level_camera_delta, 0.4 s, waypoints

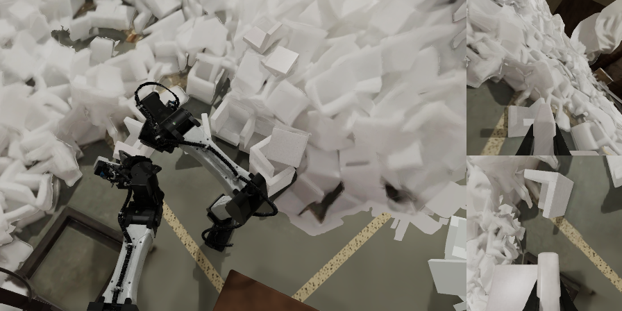R -251 838 499, -51 82 27, 81 56 -16, 14. L -326 819 440, -63 16 76, 53 -61 58, 16. Camera 1133, 0 88 47, 100 0 0

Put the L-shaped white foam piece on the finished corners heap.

R500499500500500500486 L500500500499500499532
